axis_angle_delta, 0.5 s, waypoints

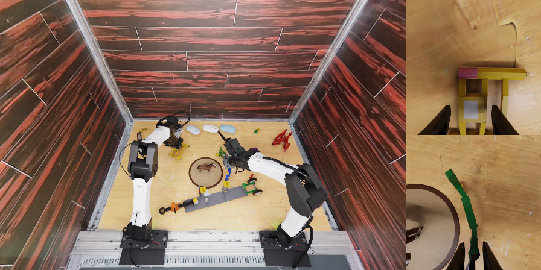R 361 -92 89, 49 13 -86, 26 -96 0, 24. L 491 216 37, 24 -9 -97, -33 -94 0, 47. Camera -114 51 911, 62 0 -78, 0 -100 0

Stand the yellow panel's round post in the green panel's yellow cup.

right position: 0.0 0.0 0.0; rotation: 0.56 -0.83 0.01 0.1; gripper: 2.4
left position: -0.1 -0.4 -1.2; rotation: 0.06 -0.14 -0.99 1.0; gripper: 4.6
